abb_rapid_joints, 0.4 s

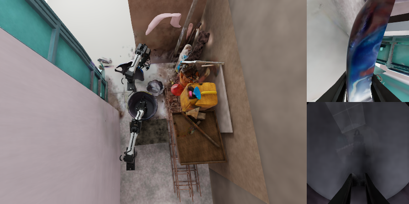R joints 77 184 134 -29 0 0, 116 119 40, 4 18 -98, 98 -21 0, 27. L joints 65 175 111 -81 -12 102, 74 640 139, -53 -64 -56, -40 -39 83, 47. Camera 225 -166 1711, 1 23 -97, 100 -3 0
T_ROB_R: MoveAbsJ [77.2,183.8,133.8,-29.5,-0.1,-0.4], vmax, fine, tool0;
T_ROB_R: g_MoveTo 26.8;
T_ROB_L: MoveAbsJ [64.8,174.7,110.8,-81.3,-12.2,101.6], vmax, fine, tool0;
T_ROB_L: g_MoveTo 46.5;

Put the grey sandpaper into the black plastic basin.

T_ROB_R: MoveAbsJ [77.2,183.6,134.0,-29.4,-0.2,-0.2], vmax, fine, tool0;
T_ROB_R: g_MoveTo 23.2;
T_ROB_L: MoveAbsJ [64.8,174.7,111.0,-81.3,-12.2,101.6], vmax, fine, tool0;
T_ROB_L: g_MoveTo 35.7;
